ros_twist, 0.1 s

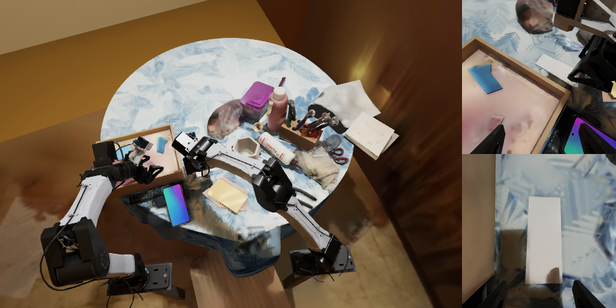R 386 96 61, 38 12 -92, 23 -97 -3, 66. L 357 251 148, 54 -56 -63, -70 -72 4, 74. Camera -139 -7 942, 54 -3 -84, -9 -100 -2

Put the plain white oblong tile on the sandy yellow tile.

right_twist: {linear: {x: 0.000, y: 0.000, z: 0.000}, angular: {x: 0.00, y: 0.00, z: 0.00}}
right_gripper: {position: 0.067}
left_twist: {linear: {x: 0.000, y: 0.000, z: 0.000}, angular: {x: 0.00, y: 0.00, z: 0.00}}
left_gripper: {position: 0.073}
